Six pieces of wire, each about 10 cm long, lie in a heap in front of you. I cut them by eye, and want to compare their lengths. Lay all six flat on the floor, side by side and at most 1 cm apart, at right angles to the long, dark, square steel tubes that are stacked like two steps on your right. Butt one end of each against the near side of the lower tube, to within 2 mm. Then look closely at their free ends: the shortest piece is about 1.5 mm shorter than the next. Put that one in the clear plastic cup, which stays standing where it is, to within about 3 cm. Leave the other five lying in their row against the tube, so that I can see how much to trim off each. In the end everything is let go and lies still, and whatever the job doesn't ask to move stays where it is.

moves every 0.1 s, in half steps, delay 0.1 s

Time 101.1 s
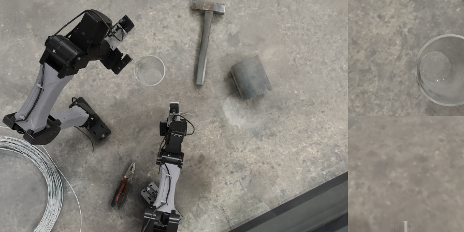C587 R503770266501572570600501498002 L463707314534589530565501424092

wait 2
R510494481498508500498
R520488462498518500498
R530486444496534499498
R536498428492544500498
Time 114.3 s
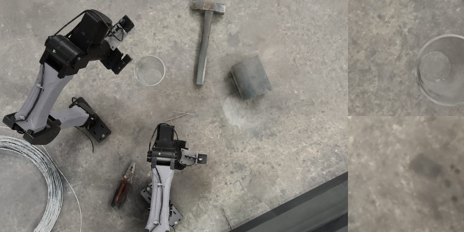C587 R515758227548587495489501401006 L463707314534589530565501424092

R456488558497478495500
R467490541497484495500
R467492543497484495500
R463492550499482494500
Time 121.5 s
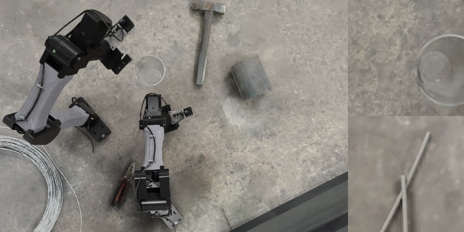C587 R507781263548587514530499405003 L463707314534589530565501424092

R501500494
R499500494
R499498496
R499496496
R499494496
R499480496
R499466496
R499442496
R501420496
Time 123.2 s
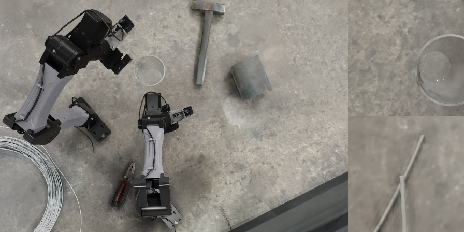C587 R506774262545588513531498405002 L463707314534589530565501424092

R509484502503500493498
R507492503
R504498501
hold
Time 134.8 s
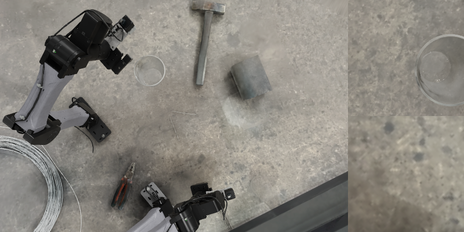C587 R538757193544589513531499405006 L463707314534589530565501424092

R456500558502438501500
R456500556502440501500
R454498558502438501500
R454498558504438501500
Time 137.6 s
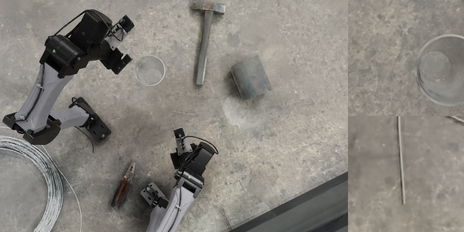C587 R511759235485590541595502530006 L463707314534589530565501424092

R484482526511490504500
R485482522511492502500
R487482522511492502500
R486484520511492502500
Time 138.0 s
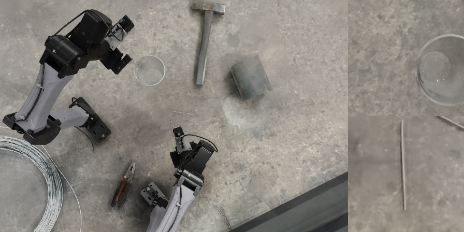C587 R510759236484590542595502532006 L463707314534589530565501424092

R488484519511494502500
R490486517509494502500
R493488512507496503500
R496492507
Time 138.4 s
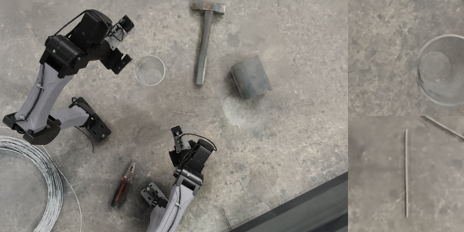C587 R509758238482588543594502535006 L463707314534589530565501424092

R499496502
hold
hold
hold
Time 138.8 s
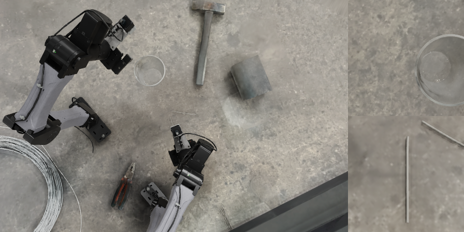C587 R509757239481587545593502536006 L463707314534589530565501424092

hold
R505518511500502500510
R508536525500502500510
R501560539500502500506
R492578543
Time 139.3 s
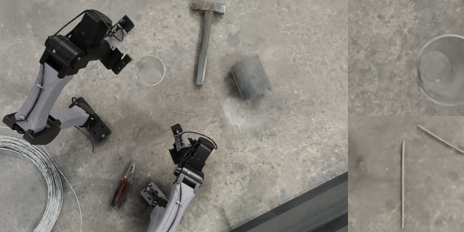C587 R509759242481587546593501537015 L463707314534589530565501424092

R490568529
R494566526496508501500
R498562527498510499500
R495566524496510499500
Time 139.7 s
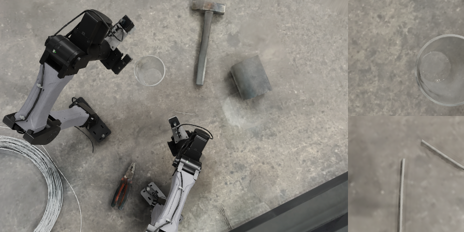C587 R507767248479586546592501539016 L463707314534589530565501424092

R497566513493510497500
R502556508495510497500
R505550505495510497500
R503546497493510497500
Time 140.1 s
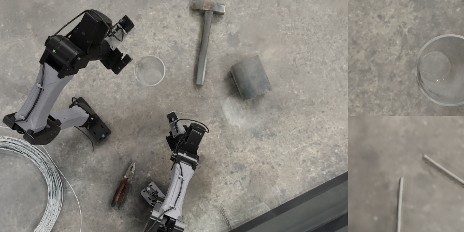C587 R505774252479586547592501540016 L463707314534589530565501424092

R500544492493510497500
R497542486491510498500
R498542482491510498500
R498542482491510498500
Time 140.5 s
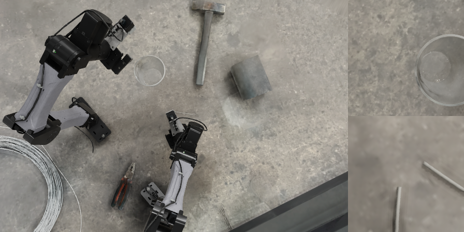C587 R505776254479585548592500540016 L463707314534589530565501424092

R499540480489510498500
R497536478489510498500
R501532479489510498500
R501530477489510498500
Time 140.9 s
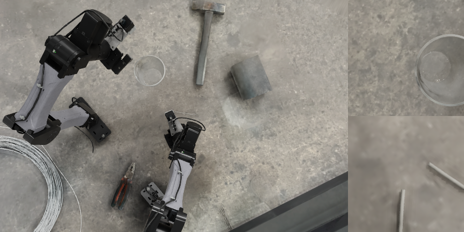C587 R504778254479585548592500539016 L463707314534589530565501424092

R503528479489510498500
R503528479489510498500
R503528479489508498500
R503528477490508500500
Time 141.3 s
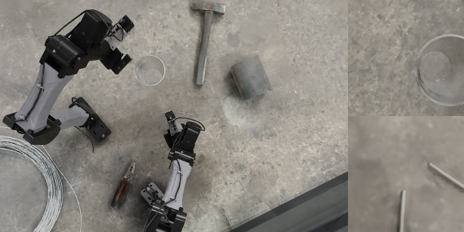C587 R504779254480585548592500539016 L463707314534589530565501424092

R502524481492508500500
R503516487494506499500
R503506497
R503504495
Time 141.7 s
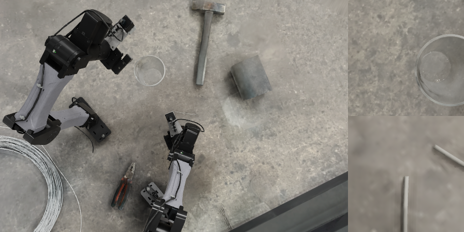C587 R504781252481587546593501536016 L463707314534589530565501424092

R501504496
R501504496
R501504496
R499504496
R499504496
R499504496
R499504496
R499504496
R499504496498500500484
R499504496498500500484
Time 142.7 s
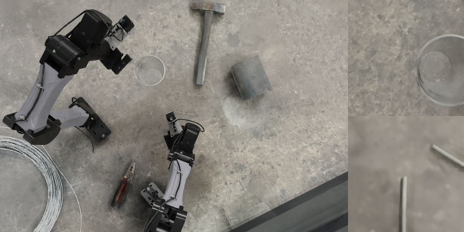C587 R504781252481587546593501535010 L463707314534589530565501424092

R501504496
R501504496
R501504496
R501504496
R501500496
R501498496
R501484496
R501470496
R501448496
R502424500
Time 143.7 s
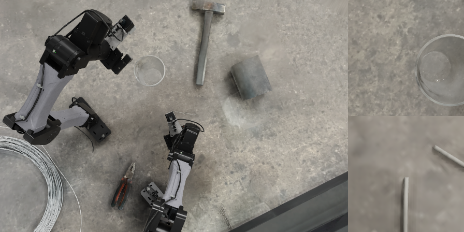C587 R504781252481587545594502535002 L463707314534589530565501424092

R501426504
R499434513508498500498
R497450515511498502498
R497456515511498502498
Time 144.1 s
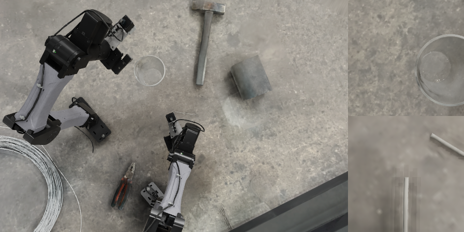C587 R504777249483590541594502534002 L463707314534589530565501424092

R497454521513496501498
R497454523513496501498
R499458523515498501498
R496470517511498504498
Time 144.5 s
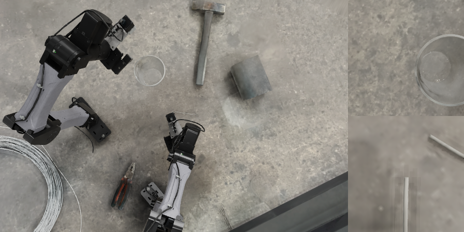C587 R505775250484589542594501534002 L463707314534589530565501424092

R491486506505498505498
R493496504501498506498
R495498503
hold
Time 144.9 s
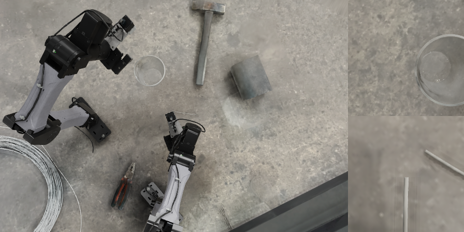C587 R504772251483588545594501535002 L463707314534589530565501424092

hold
hold
hold
hold
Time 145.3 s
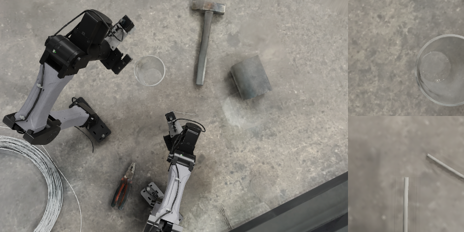C587 R504772251482587545594501535002 L463707314534589530565501424092

R511496485500510498498
R519490469500520498498
R526486455500536498498
R533490439498548499498
R539502431492558500498
R543510430490562500498
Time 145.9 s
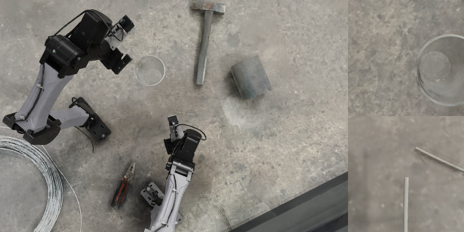C587 R506767248487585551597501523002 L463707314534589530565501424092

R545512430489564498498
R545514428489566498498
R546512427489566498498
R546514427491568498498
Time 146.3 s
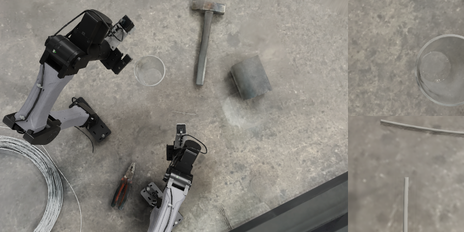C587 R510765240500586551600502497002 L463707314534589530565501424092

R548516427489568498498
R546518425489568498498
R548516425489568498498
R547518423489568498498
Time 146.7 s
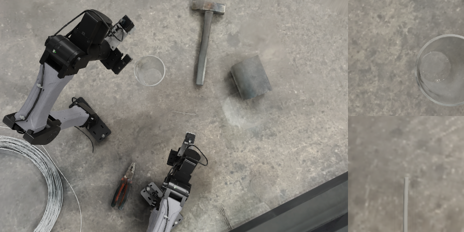C587 R514764233511586550596503472002 L463707314534589530565501424092

R547518421491568496498
R547520421489568496498
R545520420489568496498
R547518419489570496498
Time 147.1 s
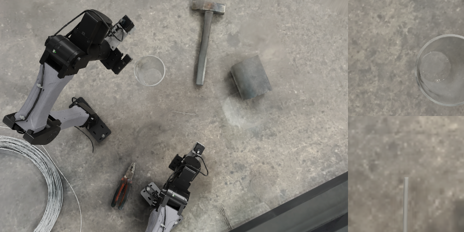C587 R519764224525587543582504444002 L463707314534589530565501424092

R544520418491570496498
R544520418491568496498
R542520418491568496498
R542518418489568496498
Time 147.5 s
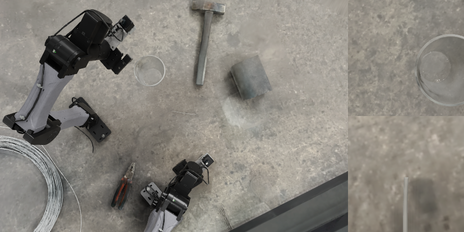C587 R524764216535588533562504422002 L463707314534589530565501424092

R540518417489568496498
R539518415489568496498
R539518415490566494498
R538516417490566494498
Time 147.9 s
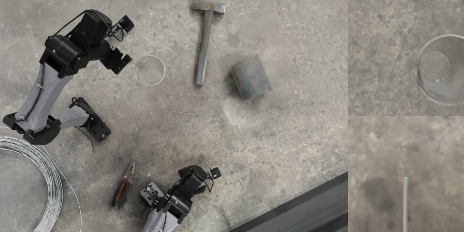C587 R529765207541589521537504407002 L463707314534589530565501424092

R536518417488564495498
R534518416489564496498
R534520416487564497498
R532520416487564497498
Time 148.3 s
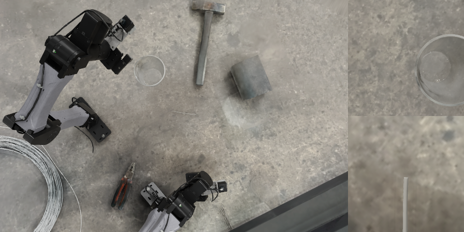C587 R534765199546588509508505401002 L463707314534589530565501424092

R530520417487564497498
R530516419489564496498
R532514418488564495498
R535510422488564493498
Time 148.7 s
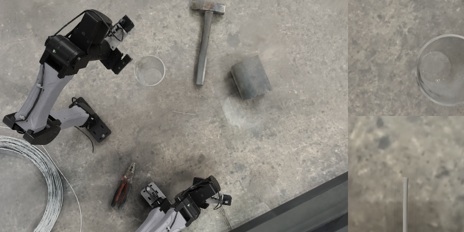C587 R537768191543590495483503402002 L463707314534589530565501424092

R538506425490562492498
R543502428491562488498
R547498431490562486498
R545500432490562486498
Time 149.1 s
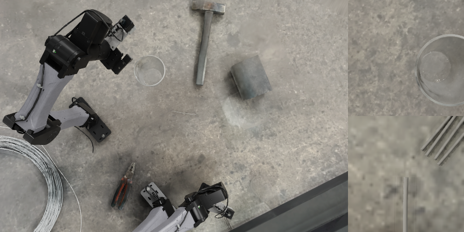C587 R539771181534592480452499412002 L463707314534589530565501424092

R545502432489562486498
R543502428489562486498
R543504428489562488498
R540506427487562489498
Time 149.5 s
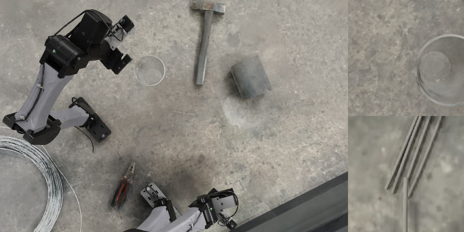C587 R544774174527592471429498430002 L463707314534589530565501424092

R535508430487552489498
R530508435485542489498
R523506441486534491498
R520502454486524491498
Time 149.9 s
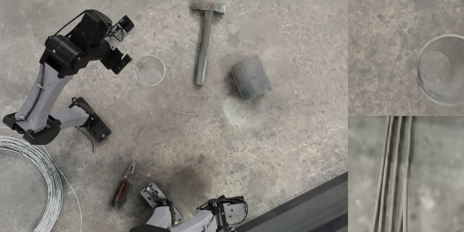C587 R548776167519592465414498448002 L463707314534589530565501424092

R517500459486516491498
R515502459486510493498
R512504456485508495498
R510508456485506497498
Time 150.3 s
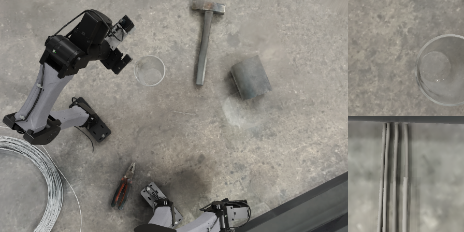C587 R550777164520591464411501454002 L463707314534589530565501424092

R509508459485502499498
R507510459484500500498
R504510464484500502498
R499508469486500501498
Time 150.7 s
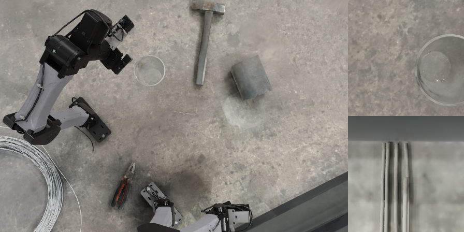C587 R552778162520591464410502456002 L463707314534589530565501424092

R495506472486500503498
R494504473486502503498
R492506475486502503498
R492506475486502503498
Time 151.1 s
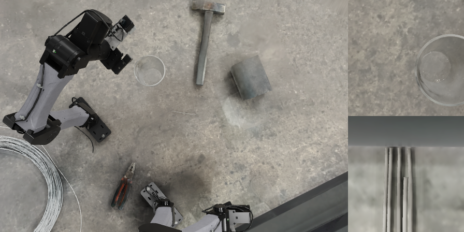C587 R553778161521591463411502455002 L463707314534589530565501424092

R493504477486500503498
R491504481488500503498
R491504488492500502498
R494502493
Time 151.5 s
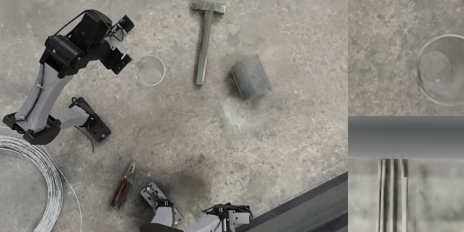C587 R553778159520589459411500455002 L463707314534589530565501424092

R497502497
hold
hold
hold
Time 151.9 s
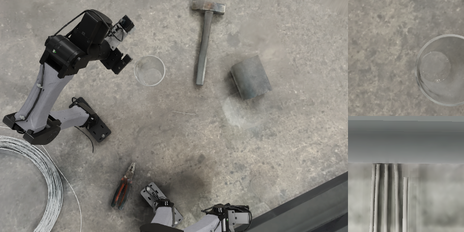C587 R552778158520588458410499456002 L463707314534589530565501424092

hold
R501502498
R503506495
R504506491
R506508492502502501498
R507506494
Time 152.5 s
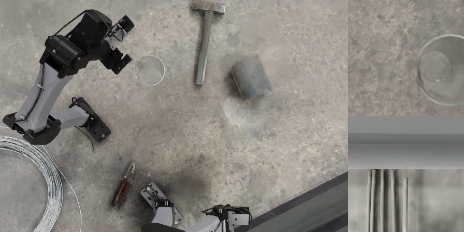C587 R552779156519588457410498456002 L463707314534589530565501424092

R510504498
R512498499
R513498501
R511496504
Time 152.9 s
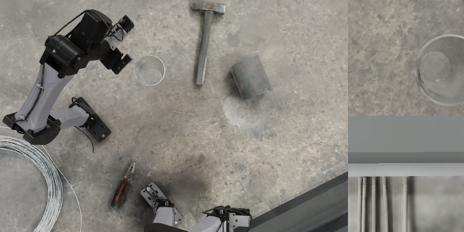C587 R552780155518588457410497457002 L463707314534589530565501424092

R511496504
R511496504
R511496504
R511496504
R511496504
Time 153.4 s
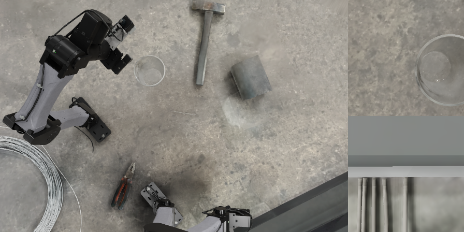C587 R552780155517589457410497457002 L463707314534589530565501424092

R511496504
R511496504
R509496502
R506496501
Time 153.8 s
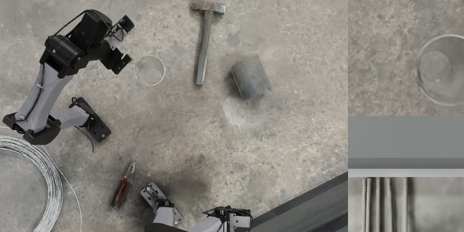C587 R553780155518589458410498457002 L463707314534589530565501424092

R504498501
hold
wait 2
R502498500498500499514
R502498500498500499506
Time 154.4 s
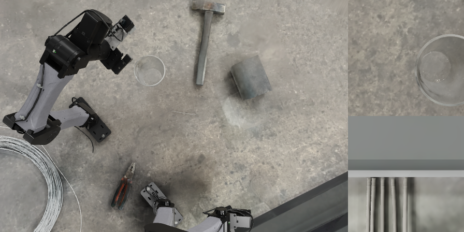C587 R553780156519589458410499457003 L463707314534589530565501424092

hold
R496500499
R492502500
R491502498
